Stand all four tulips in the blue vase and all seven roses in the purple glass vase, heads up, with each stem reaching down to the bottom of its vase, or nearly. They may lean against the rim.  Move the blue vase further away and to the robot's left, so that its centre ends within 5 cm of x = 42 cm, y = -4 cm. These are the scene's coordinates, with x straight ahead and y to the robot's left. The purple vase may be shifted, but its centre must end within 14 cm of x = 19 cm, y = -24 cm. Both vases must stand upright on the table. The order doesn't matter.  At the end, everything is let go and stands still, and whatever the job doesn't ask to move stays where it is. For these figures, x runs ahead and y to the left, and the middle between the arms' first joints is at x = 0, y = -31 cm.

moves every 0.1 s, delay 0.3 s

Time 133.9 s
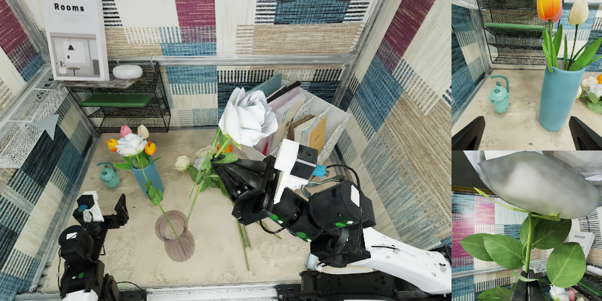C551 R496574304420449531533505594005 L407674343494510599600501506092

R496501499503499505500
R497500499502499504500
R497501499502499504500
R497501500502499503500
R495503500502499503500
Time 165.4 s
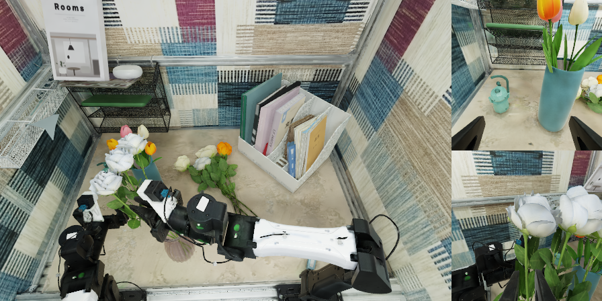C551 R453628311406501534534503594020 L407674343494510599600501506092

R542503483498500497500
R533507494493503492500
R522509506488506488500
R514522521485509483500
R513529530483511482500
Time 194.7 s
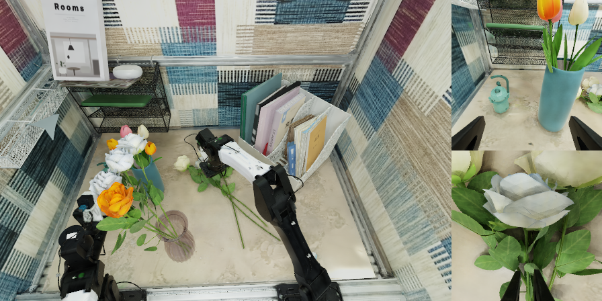C551 R489712388486596525584498554017 L407674343494510599600501506092

R498505503502498502500
R499506501501498502500
R499504502501498502500
R500508501
R501509500
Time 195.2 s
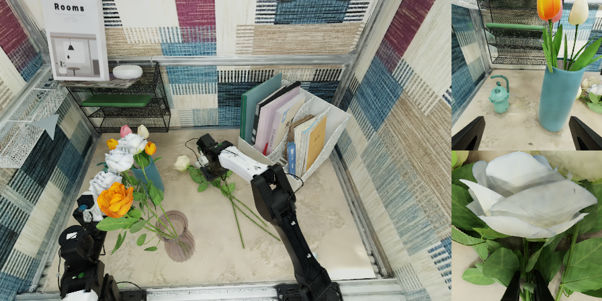C551 R489717389485595526584498554017 L407674343494510599600501506092

R501508499
R500505499
R501505498
R501505497
R501505497
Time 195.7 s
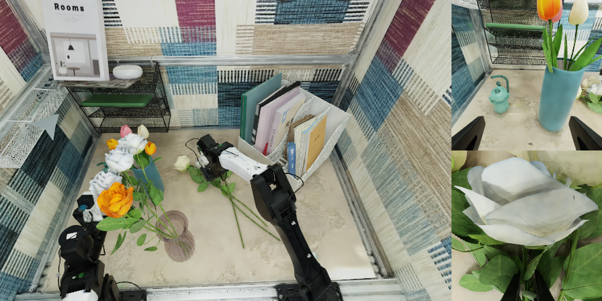C551 R488718390484595527584498554017 L407674343494510599600501506092

R501503498
hold
hold
hold
hold
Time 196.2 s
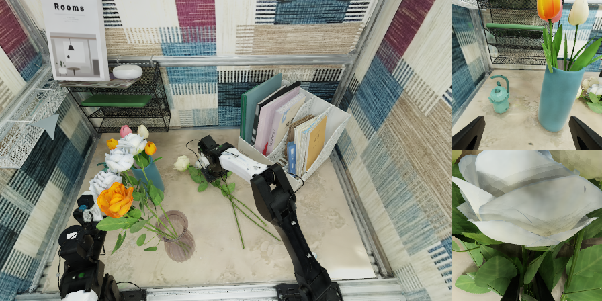C551 R489719389484595526583499556017 L407674343494510599600501506092

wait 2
R500499500501500500495
R500499499501500500495
R500498500501500500494
R499495501501500500495
R498494502501500500495
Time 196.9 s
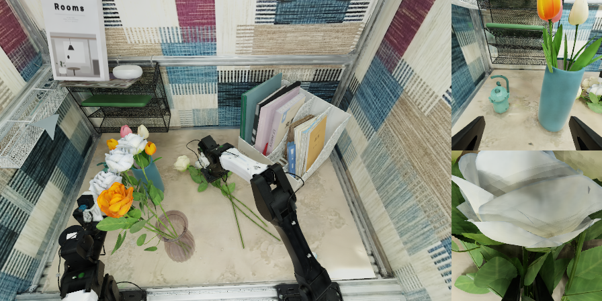C551 R489721389484595525583499556013 L407674343494510599600501506092

R498494502501500500495
R499494502
R499494502
R499496501
R500497501501500500507
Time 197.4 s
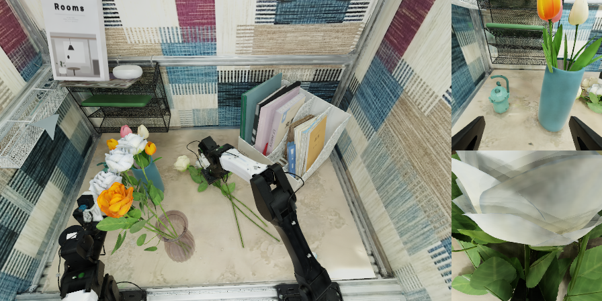C551 R489721389483595525583499556004 L407674343494510599600501506092

hold
hold
hold
hold
R501477499
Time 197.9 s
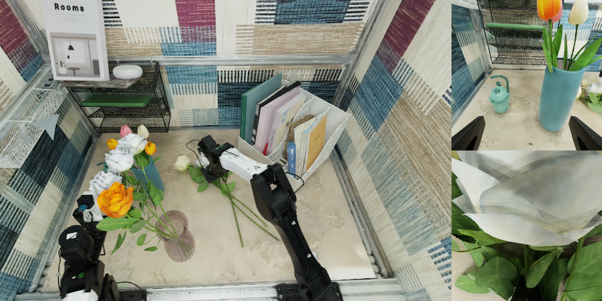C551 R489720389483595526583499556004 L407674343494510599600501506092

R501454499
R501433499503500502500
R502422498505499504500
R509425486507497506500
R512433479509496508500
R516443471509495508500
R514447471510494510500
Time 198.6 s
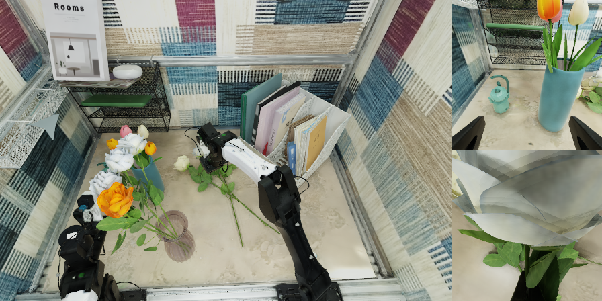C551 R489692389477591534582499557004 L407674343494510599600501506092

R512450471512493512500
R511452469512493513500
R511452468512492513500
R510450470513492514500
R508450469513492515500
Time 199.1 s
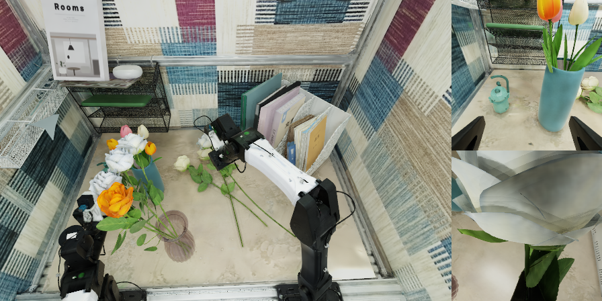C551 R498671375466584543579500561004 L407674343494510599600501506092

R507451468513492515500
R504451467512491516500
R501450467512491517500
R497450466512491519500
R495451466511491521500
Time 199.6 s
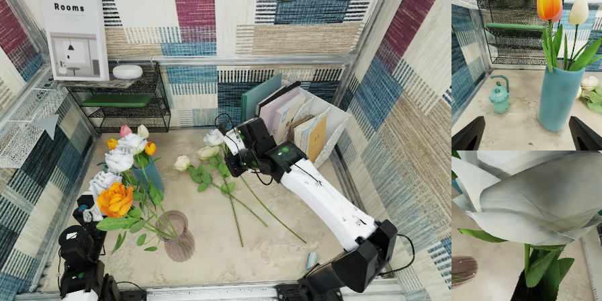C551 R505648359449567554574502567004 L407674343494510599600501506092

R492452467510491523500
R489452468509491524500
R487452470509491525500
R487453471508491525500
R489453472509491525500
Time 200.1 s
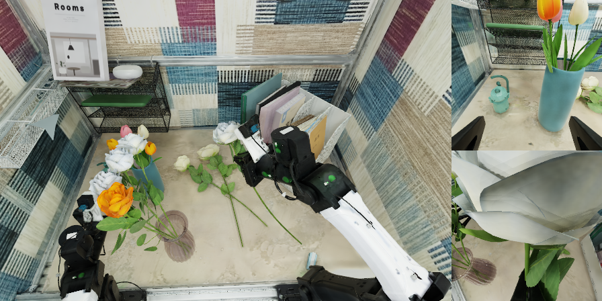C551 R509626344430542559567507574004 L407674343494510599600501506092

R491452472509491526500
R493452472510491526500
R494450471510491525500
R495448470511490525500
R497446470511490525500
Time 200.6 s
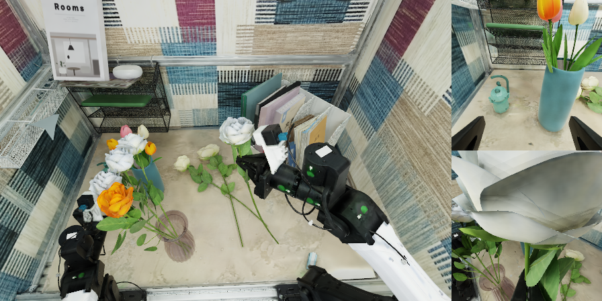C551 R509609329417511555556515582004 L407674343494510599600501506092

R499446470510490525500
R500443469510490524500
R500440469510490524500
R499439470509491524500
R496433469510493525500
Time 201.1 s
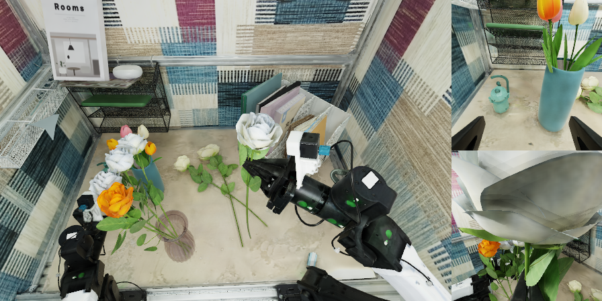C551 R511589313412477541538515591004 L407674343494510599600501506092

R492430470511495526500
R480456489508502522500
R469484507504508516500
R472501516501510510500
R472509516500507505500
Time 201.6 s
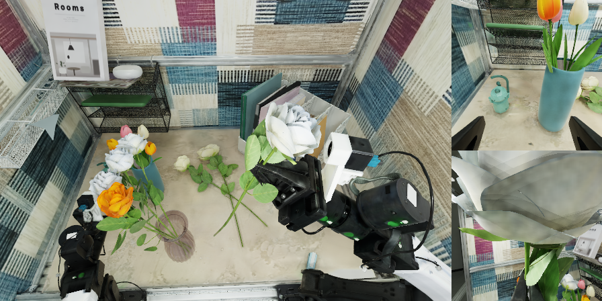C551 R510566296417448521517511598004 L407674343494510599600501506092

R477508512501504504500
R479507510501502504500
R478509508
R477511508
R478512507
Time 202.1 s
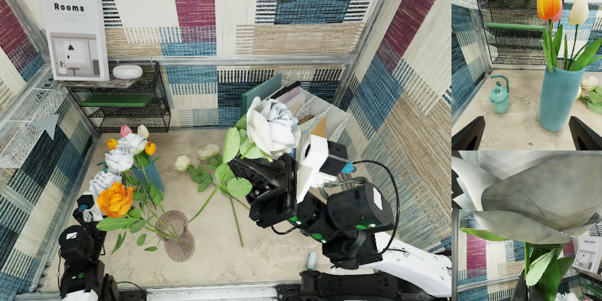C551 R503568300423441526524512596004 L407674343494510599600501506092

R479511507
R480511507
R480512507
R479513507
R481511506
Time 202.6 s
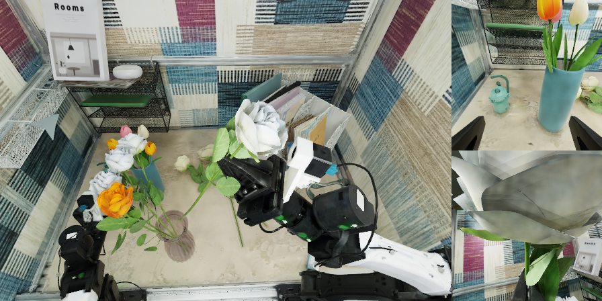C551 R499570302425440527524512596004 L407674343494510599600501506092

R483510505
R485509505
R486509505
R487508504
R486508503
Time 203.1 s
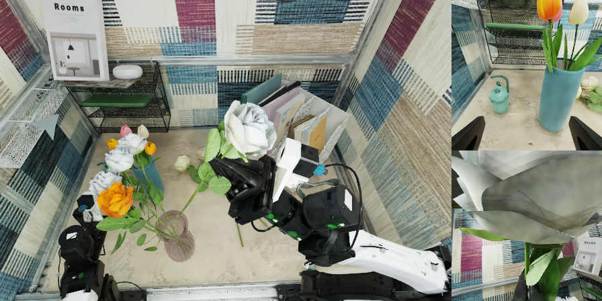C551 R496572303425440527525512596004 L407674343494510599600501506092

R488508502
R492506502
R495504501
hold
R501498498
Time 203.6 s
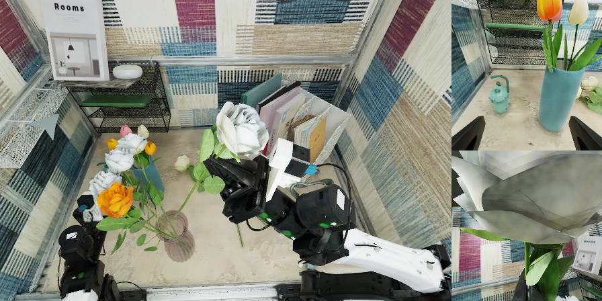C551 R493574304423442528525512596004 L407674343494510599600501506093

R501498499
R501499499
hold
hold
hold
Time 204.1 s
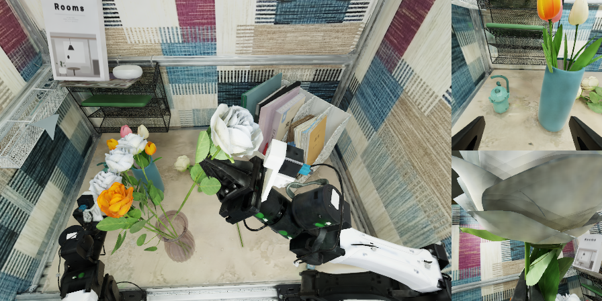C551 R493574304424442527525512596004 L407674343494510599600501506093

R493509508498496497500
R484518516496491495500
R480523519495490494500
R474529520494490492500
R474531521494491492500
R479528523494493493500
R480529524494495494500
R480530524494497494500
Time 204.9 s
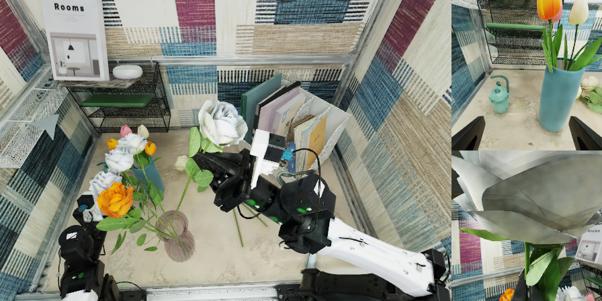C551 R487583314418449525520517597004 L407674343494510599600501506093

R482527520494498495500
R482528521494499495500
R483529522494500496500
R486526519495501497500
R484530519495501496500
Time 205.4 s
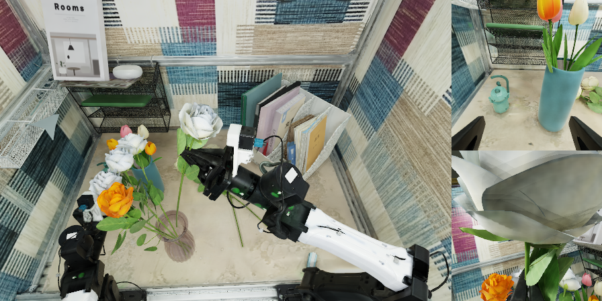C551 R480593322413458527519522596004 L407674343494510599600501506093

R484532518495501496500
R486529518495501497500
R486534516495501496500
R486536514495501496500
R486536512495500496500
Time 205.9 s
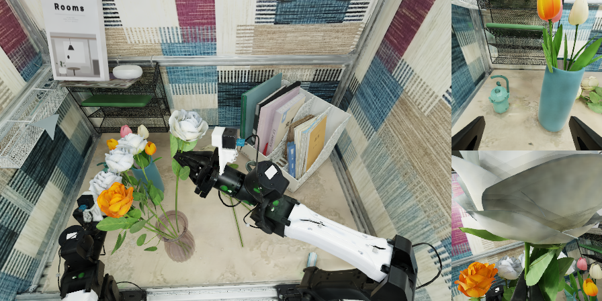C551 R474605330411466531521528594004 L407674343494510599600501506093

R489527510497501498500
R491523509497501498500
R493518508
R494517508498501499500
R494517508
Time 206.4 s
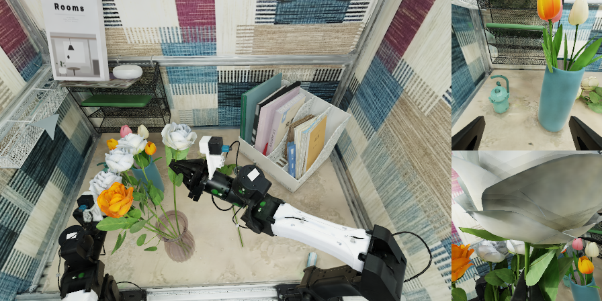C551 R468619334409475532523533591004 L407674343494510599600501506093

R495515507498501499500
R496512506
R497511506499501499500
R497511505
R497511505
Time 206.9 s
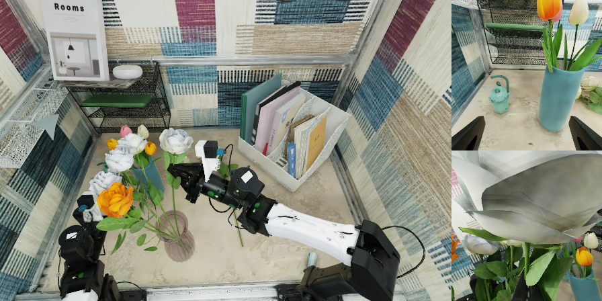C551 R467624335408477533524535591004 L407674343494510599600501506093

R496512505499501499500
R497509505
R498506504
R499504503
R499504503
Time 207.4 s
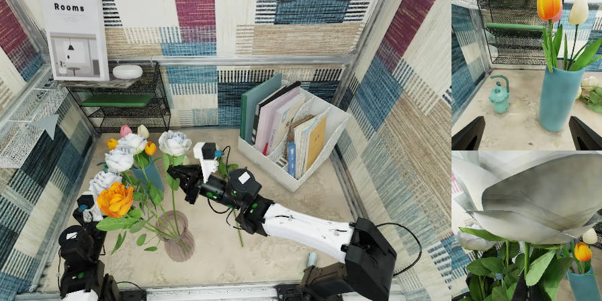C551 R466628336408479533524536590004 L407674343494510599600501506093

R499504503
R499504503
R499504503
R500503502
hold
hold
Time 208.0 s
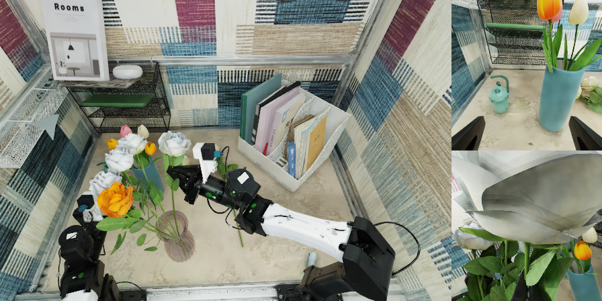C551 R465628336408479533524536590004 L407674343494510599600501506093

hold
hold
hold
hold
R500499501500500500517
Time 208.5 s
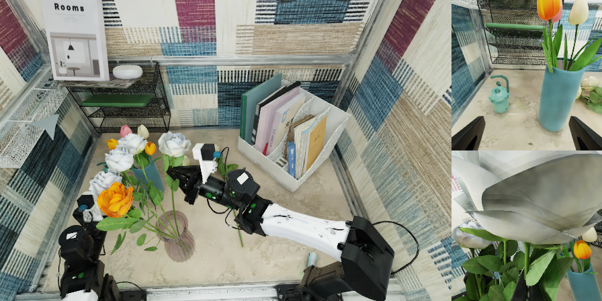C551 R465629336408479533524536590004 L407674343494510599600501506093

R500499501500500500517
R500500500500500500511
hold
hold
hold
hold
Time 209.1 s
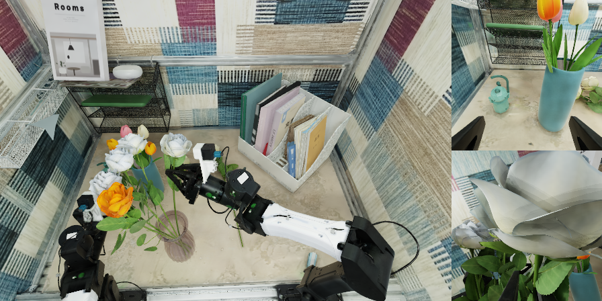C551 R465629337408479534525536590020 L407674343494510599600501506093

hold
R514499494
R528499489
R541498484
R534491486
R532492484
R532500484499498498500
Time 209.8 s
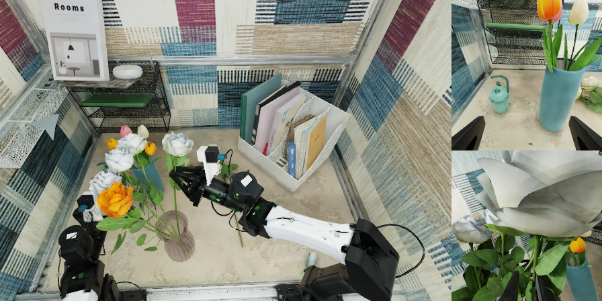C551 R472631335409480536527536589020 L407674343494510599600501506093

R537507483497498496500
R526509491494499490500
R512514501491500483500
R500530516487502477500
R497538525486503473500
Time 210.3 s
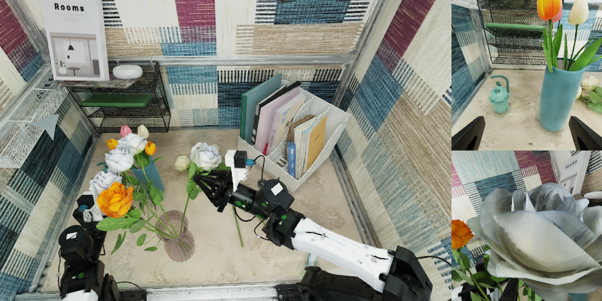C551 R487626331410477536527535590020 L407674343494510599600501506093

R498544529486504473500
R499548530486504473500
R501541521489503478500
R502541521490502479500
R504541522490503479500
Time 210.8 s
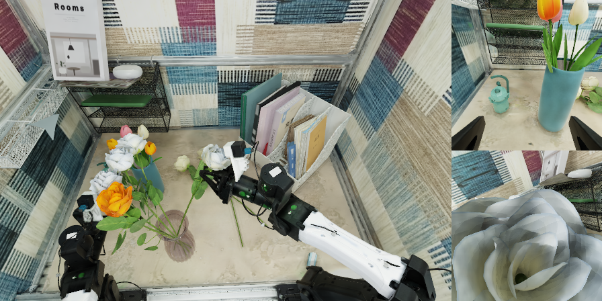C551 R487636342410508544543539581020 L407674343494510599600501506093

R504540521490503480500
R505546522488503478500
R506544523488503478500
R505532521491503482500
R506530522492503482500
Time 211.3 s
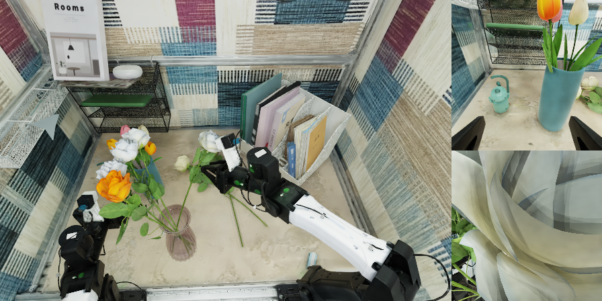C551 R487648350416529546554538575020 L407674343494510599600501506093

R507530523492503482500
R507525523493503484500
R508528524492503483500
R509530524491503481500
R508526522493502483500
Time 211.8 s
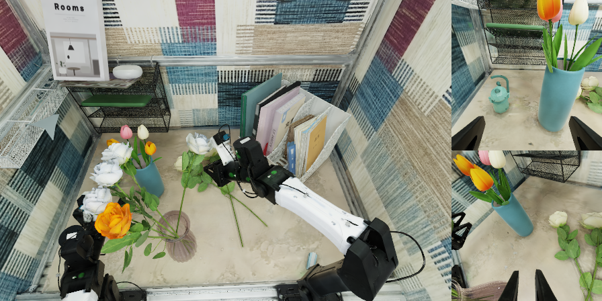C551 R488660361427552545566534567020 L407674343494510599600501506093

R509530522492503482500
R511533521491503481500
R510529521492503483500
R512531522491503482500
R514533521490503481500
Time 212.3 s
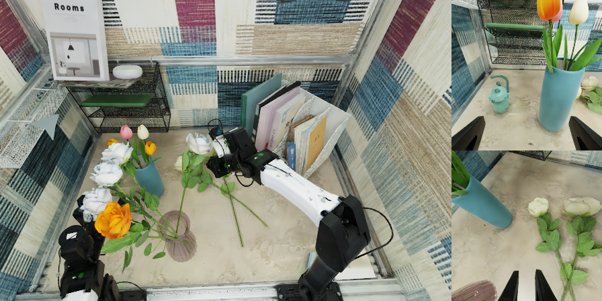C551 R489671372441569543575527560020 L407674343494510599600501506093

R513530521491502482500
R514534520490502482500
R516536518490502481500
R515534518490502482500
R514525509492501486500
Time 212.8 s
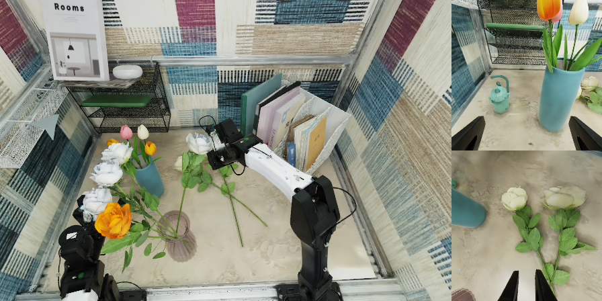C551 R491682383458582538582517554020 L407674343494510599600501506093

R515522505493501487500
R514518503494501488500
R511517506495501489500
R511518505494501490500
R512518502494500491500
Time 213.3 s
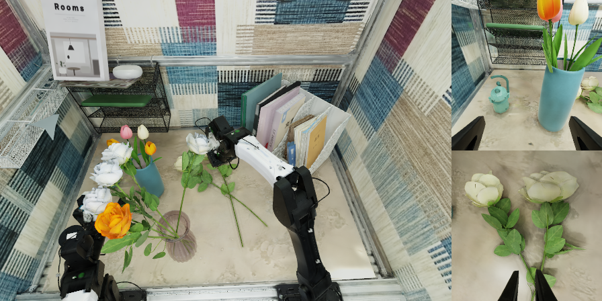C551 R493692390472590534586508550020 L407674343494510599600501506093

R511514501494500492500
R510512500495500493500
R509511500495500493500
R509512499495500493500
R509512499495500493500
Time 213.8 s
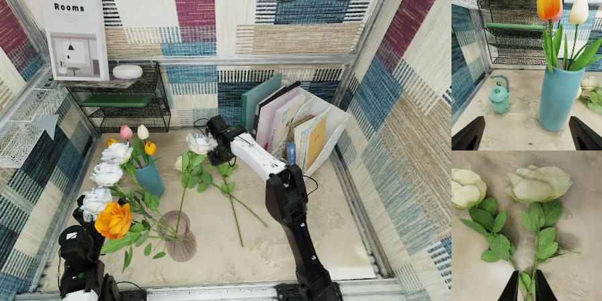C551 R494696394479592532587503548020 L407674343494510599600501506093

R509510497495499494500
R508507496496499495500
R507505495496499496500
R506504495497499497500
R506504495497499497500
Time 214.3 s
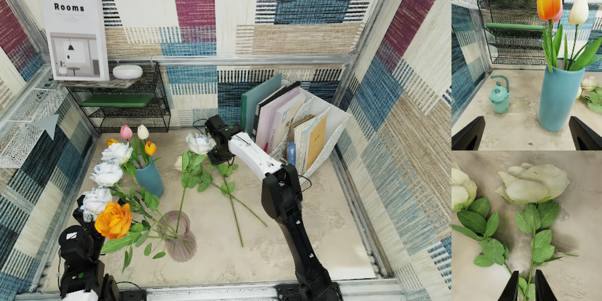C551 R495699395483594530588501548020 L407674343494510599600501506093

R506505495497499497500
R505504496497499497500
R504503497498499498500
R502502498
R501501499
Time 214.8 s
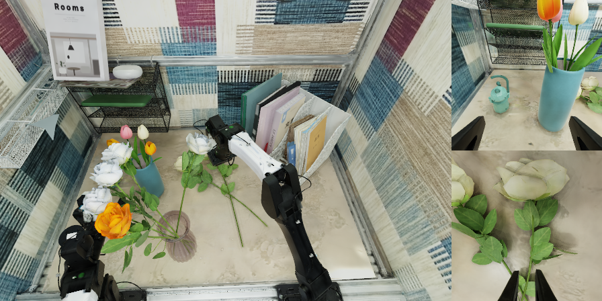C551 R496699395485594529588500548020 L407674343494510599600501506093

hold
hold
R502515501500503500500
R504529502500505500500
R505538503500507500500
R502524506502507502500
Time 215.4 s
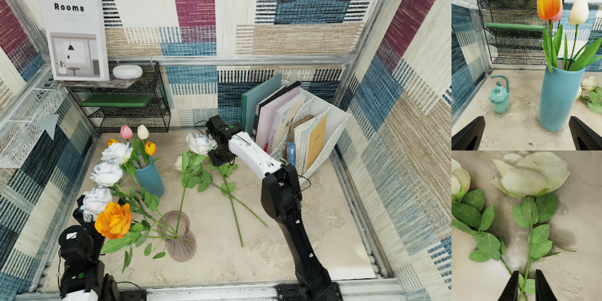C551 R497702394486595527587499549020 L407674343494510599600501506093

R497515510505506504500
R495513510505504504500
R497516507503503503500
R497513506503503503500
R497513506503503502500
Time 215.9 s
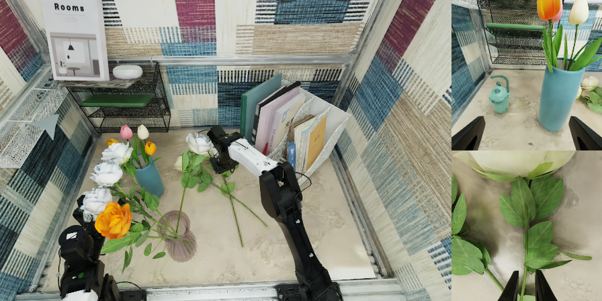C551 R499713393489596526589498545020 L407674343494510599600501506093

R498514504502503502500
R498512504502503502500
R498513503501502502500
R498513502
R498513502
